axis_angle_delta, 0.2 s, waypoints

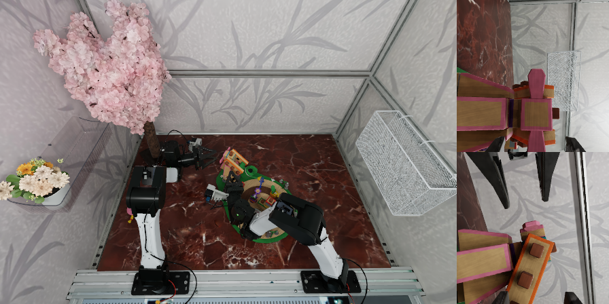R 362 53 142, 98 13 11, -8 -19 98, 42. L 466 125 152, 22 -98 -2, -1 -3 100, 43. Camera -128 68 882, 64 -1 -77, -1 -100 0

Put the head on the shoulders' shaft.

right position: -0.1 -0.8 1.5; rotation: 0.63 -0.50 -0.60 2.5; gripper: 4.1
left position: -0.9 0.0 0.1; rotation: -0.15 0.08 -0.99 2.6; gripper: 4.4
